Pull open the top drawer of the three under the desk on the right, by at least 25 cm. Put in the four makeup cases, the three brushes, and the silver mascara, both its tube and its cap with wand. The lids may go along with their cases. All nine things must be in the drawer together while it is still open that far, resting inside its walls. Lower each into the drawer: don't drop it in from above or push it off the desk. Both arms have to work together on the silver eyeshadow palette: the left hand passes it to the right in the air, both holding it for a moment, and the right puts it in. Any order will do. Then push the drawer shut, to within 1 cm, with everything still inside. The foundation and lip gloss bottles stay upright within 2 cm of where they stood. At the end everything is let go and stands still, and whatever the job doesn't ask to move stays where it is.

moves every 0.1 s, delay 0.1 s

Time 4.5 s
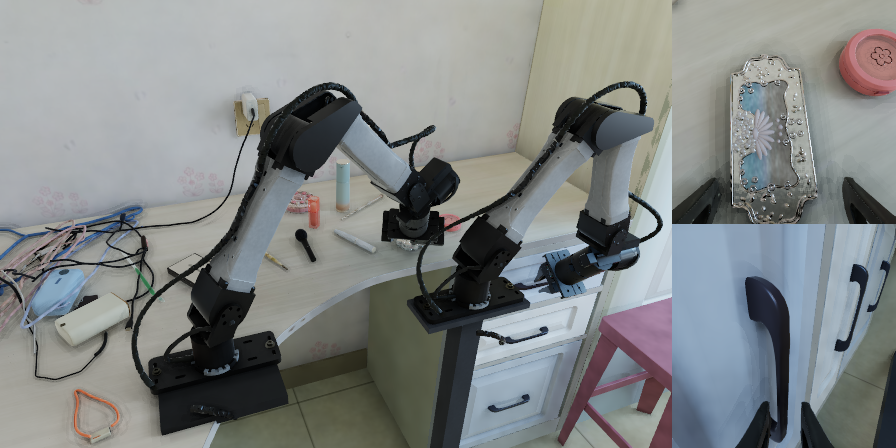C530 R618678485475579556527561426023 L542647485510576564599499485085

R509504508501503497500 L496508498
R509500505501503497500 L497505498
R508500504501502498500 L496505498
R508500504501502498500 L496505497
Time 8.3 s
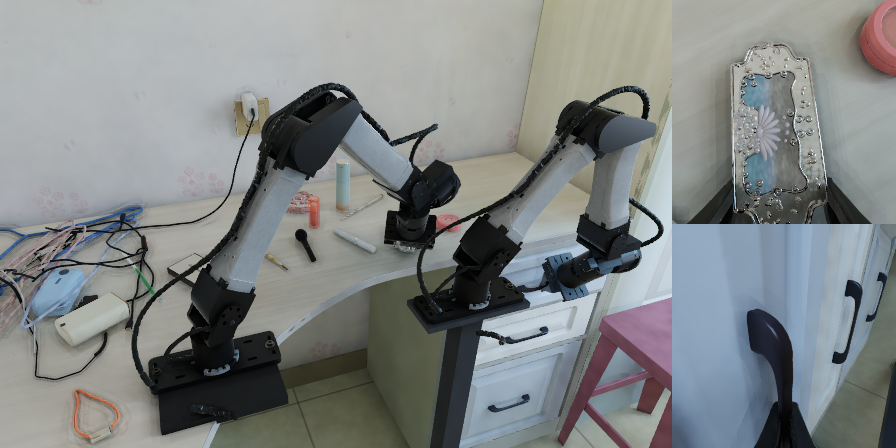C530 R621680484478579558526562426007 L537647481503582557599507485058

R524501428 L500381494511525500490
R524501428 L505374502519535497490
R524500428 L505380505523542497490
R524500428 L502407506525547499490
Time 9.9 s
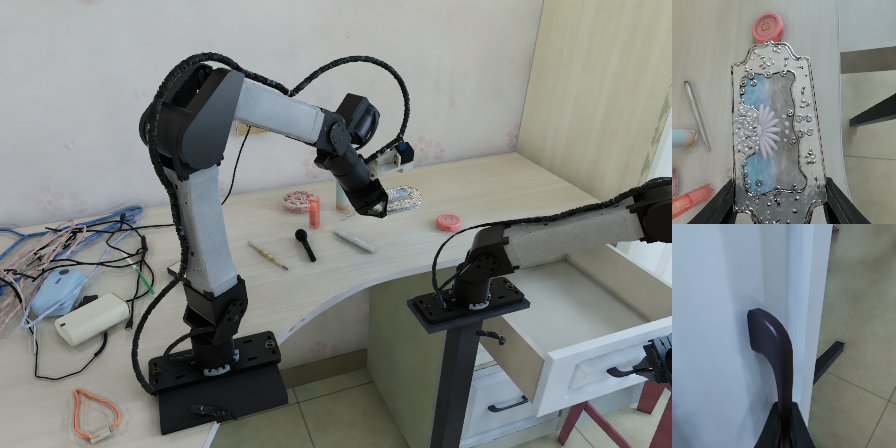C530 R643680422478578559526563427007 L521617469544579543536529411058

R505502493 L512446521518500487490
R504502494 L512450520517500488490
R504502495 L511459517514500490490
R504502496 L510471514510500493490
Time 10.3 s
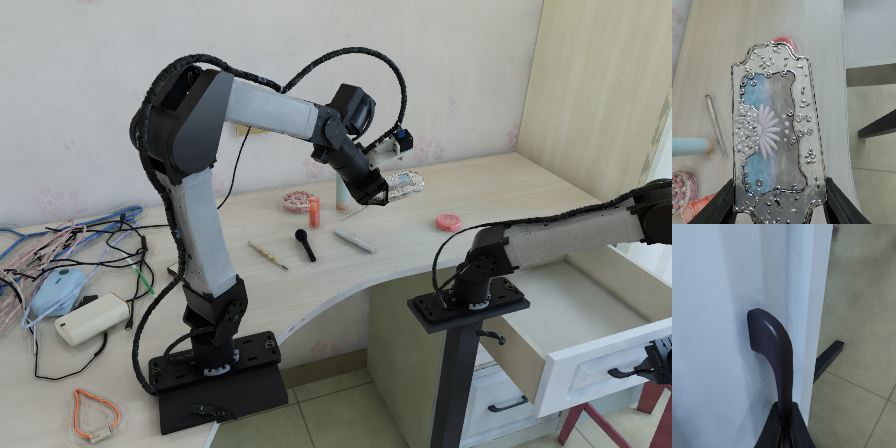C530 R644680421477578559526563427007 L522609471549572549537534414058

R504502496 L508482511507500495490
R503502496 L504490507504499497490
R503502497 L502496504
R503502497
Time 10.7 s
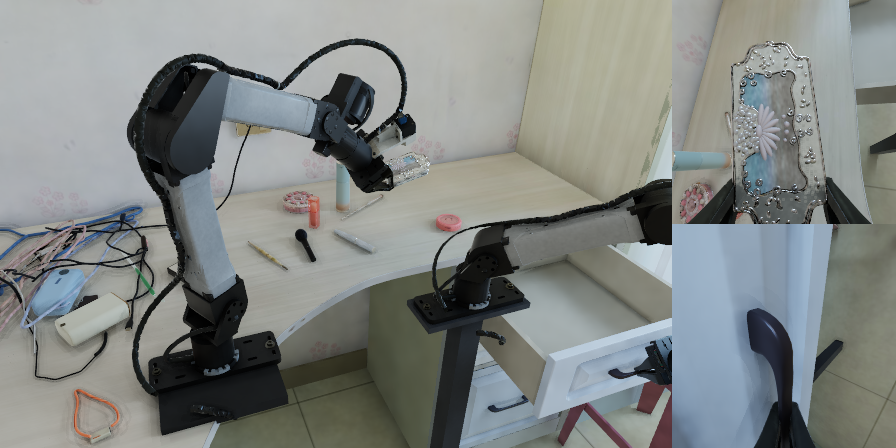C530 R644680421477578559526563427007 L524603474553566554539538416058

R503502497
R503501497
R502501498
R502501498
R502501498
R502501498 L499502499
R502501498 L500502499
R502501499 L500502499
L500502499
L500502499
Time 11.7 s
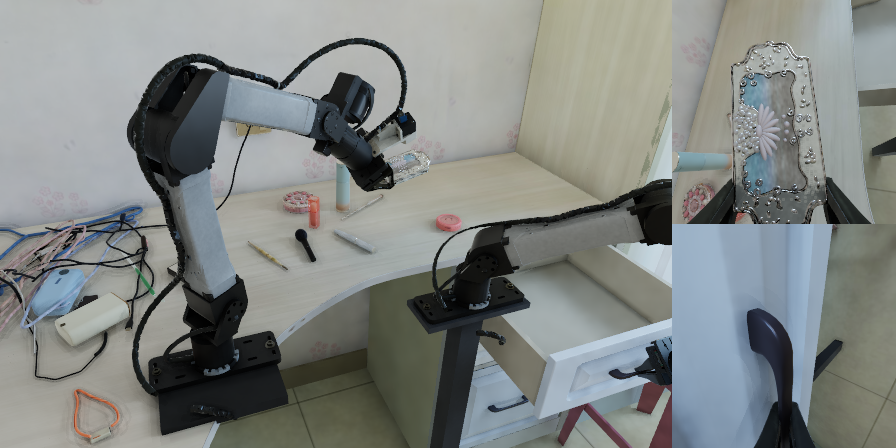C530 R644680421477578558526563427007 L524603475553565555540539417058

L500502499
hold
L500502499
R501500500500500500516
R500500500500500500516
R496487495501500503513
R486470494504500510500
R487447492504501510506
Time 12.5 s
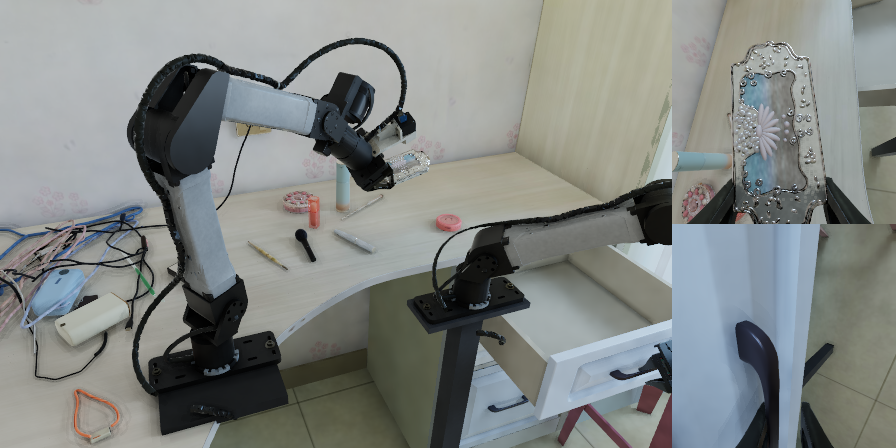C530 R647681419480580556530559425023 L524603475553565555540538417058

R486428492503501511507
R489413497499504508514
R493403505497506506510
R478408533495506507515
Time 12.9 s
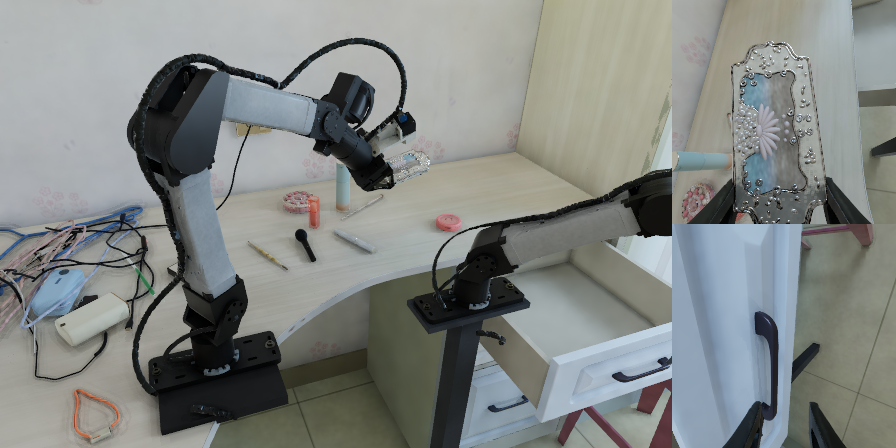C530 R653666410488586550532551421036 L524603475553565555540538417058

R463418557494507510511
R441434583496504514514
R432445592496502515509
R423454585499502516511
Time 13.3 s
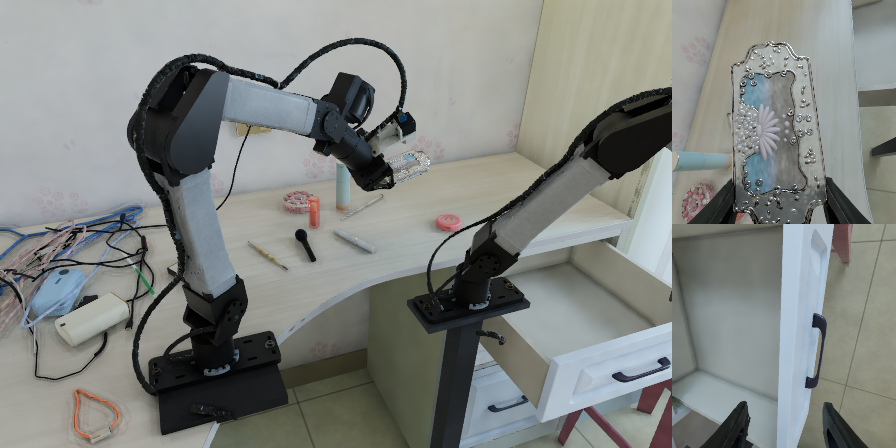C530 R650641424495592540535539415054 L524603475553565555540538417058

R418456575500502516507
R412458564503503518507
R407458556505504520500
R402460552507504522506
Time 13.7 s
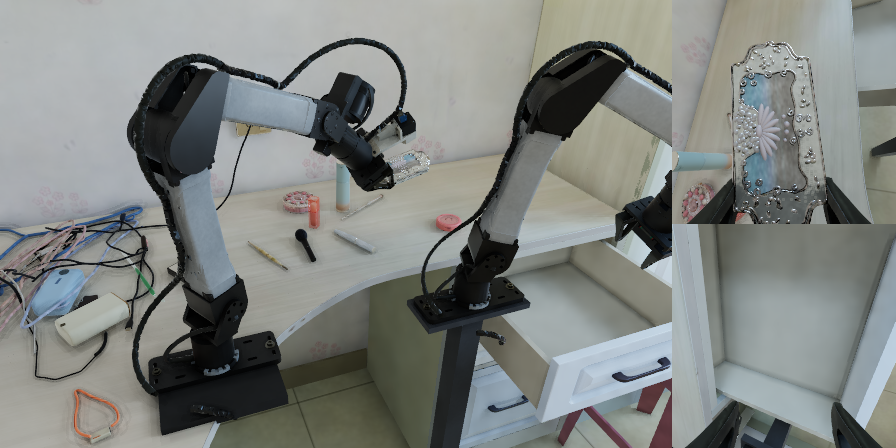C530 R635627447495593536541535416064 L524603475553565555540538417058

R399461551508504523500
R399462551508504524506
R400463549507505524500
R403464546505506524506
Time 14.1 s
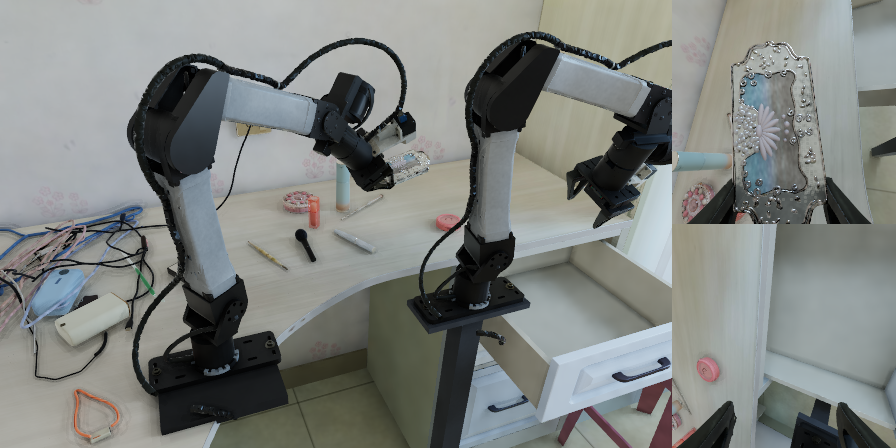C530 R616614463494591542543540419071 L524603475552565555540538417058

R404466543504506524500
R407468539502506524506
R410469535500507523500
R412470527498508520505
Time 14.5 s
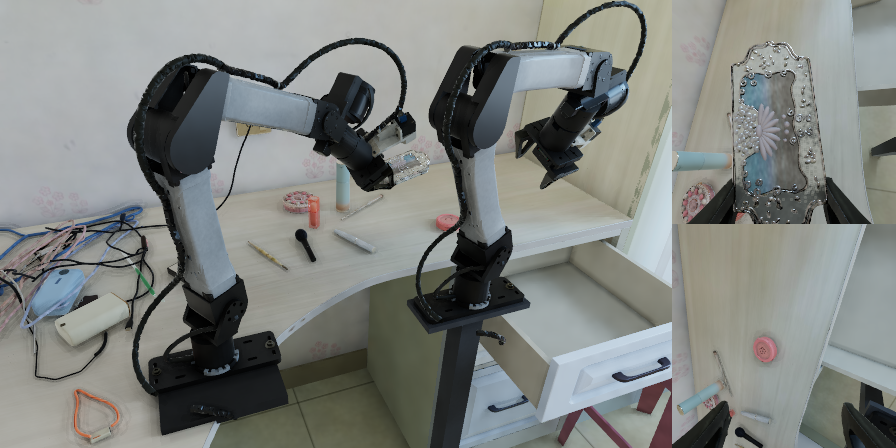C530 R594601481488586549545549425078 L524603475552565555540538417058

R414471519497509517500
R414477500495509514500
R416483486494508512500
R426493471493506510500
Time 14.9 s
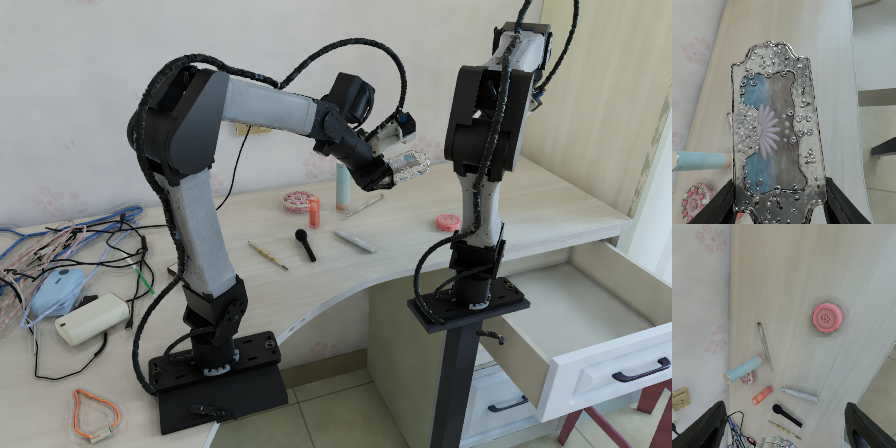C530 R566590492478581554545557432082 L524603475552565555540538417058

R438500464492503508500
R459508465490503506500
R472515468489502504500
R488519474488504502500
